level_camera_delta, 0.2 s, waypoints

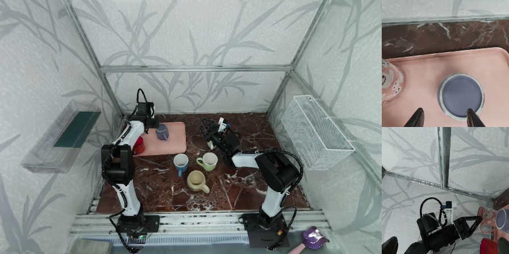R 58 635 551, -66 -20 72, -1 97 26, 95. L -231 728 645, 6 76 65, 100 -3 -5, 42. Camera 889, 0 77 64, 100 0 0

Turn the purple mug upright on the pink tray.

R500500500500500500501 L529522517488497502542
